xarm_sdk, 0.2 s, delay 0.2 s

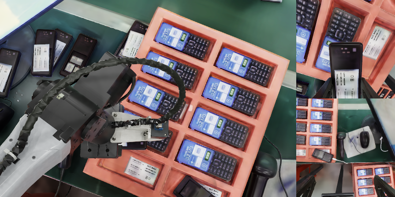R 277 -248 322, 48 -2 -88, -2 -100 1, 93. L 356 70 117, 5 -19 -98, -95 -31 1, 46. Camera 282 -24 815, 23 8 -97, 34 -94 0
right.set_servo_cartesian([276.8, -247.8, 321.7, 179.2, -28.4, -0.6])
right.set_gripper_position(850)
left.set_servo_cartesian([355.6, 70.4, 117.4, 179.5, -11.5, -71.8])
left.set_gripper_position(419)

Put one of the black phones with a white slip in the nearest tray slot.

right.set_servo_cartesian([276.7, -247.7, 321.7, 179.2, -28.4, -0.6])
left.set_servo_cartesian([329.0, 44.9, 131.3, 179.3, -14.1, -85.2])
left.set_gripper_position(326)
